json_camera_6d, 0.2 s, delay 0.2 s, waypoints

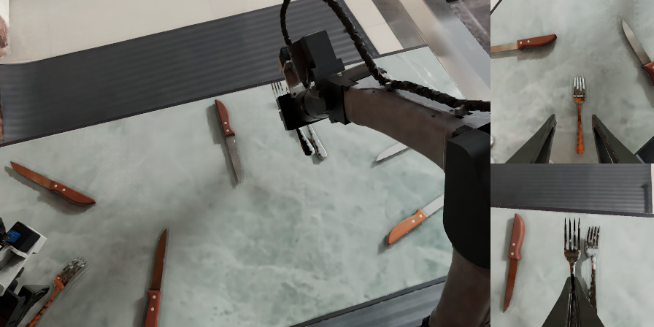R 96 -105 761, -20 -1 98, 93 -31 18, 7. L -344 189 593, 17 4 98, 85 50 -17, 52. Camera 701, 0 -45 -89
{"right": {"position": [0.096, -0.105, 0.761], "rotation": [-0.303, -0.950, -0.074, 0.932, -0.312, 0.183], "gripper": 0.007}, "left": {"position": [-0.344, 0.189, 0.593], "rotation": [0.496, -0.867, -0.048, 0.851, 0.496, -0.172], "gripper": 0.052}}

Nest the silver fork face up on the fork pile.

{"right": {"position": [0.103, -0.108, 0.766], "rotation": [-0.289, -0.955, -0.066, 0.942, -0.296, 0.159], "gripper": 0.000}, "left": {"position": [-0.339, 0.202, 0.603], "rotation": [0.470, -0.882, -0.039, 0.853, 0.465, -0.236], "gripper": 0.052}}
